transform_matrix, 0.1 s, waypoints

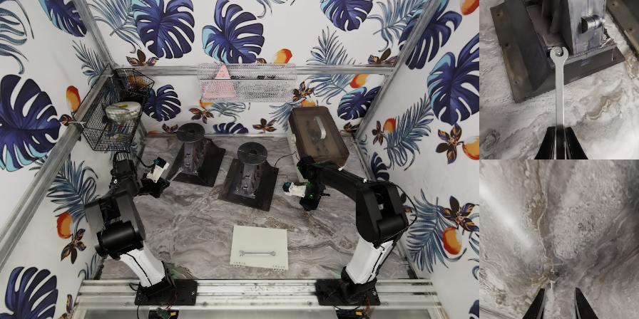R 310 -225 40, -1 -7 -100, 88 -47 2, 29. L 392 369 79, 57 -42 -71, -55 -83 6, 8. Camera -131 64 893, 63 0 -78, 0 -100 1
right matrix: 0.474 0.881 -0.015 0.310 0.878 -0.474 -0.073 -0.225 -0.071 0.021 -0.997 0.040; gripper: 0.029
left matrix: 0.615 -0.550 0.565 0.392 -0.356 -0.833 -0.424 0.369 0.704 0.060 -0.708 0.079; gripper: 0.008

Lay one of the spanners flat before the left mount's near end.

right matrix: 0.477 0.878 -0.039 0.303 0.874 -0.478 -0.080 -0.227 -0.089 0.004 -0.996 0.017
left matrix: 0.632 -0.535 0.561 0.392 -0.333 -0.841 -0.426 0.369 0.699 0.083 -0.710 0.079; gripper: 0.000
